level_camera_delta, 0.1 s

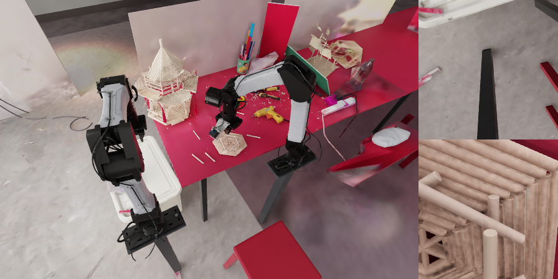R 82 791 677, 1 100 0, -74 0 67, 4. L -269 660 527, 0 100 -1, 97 0 24, 32. Camera 836, 0 78 62, 100 0 0

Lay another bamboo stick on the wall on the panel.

R496505498500501501496 L500500500500500500501
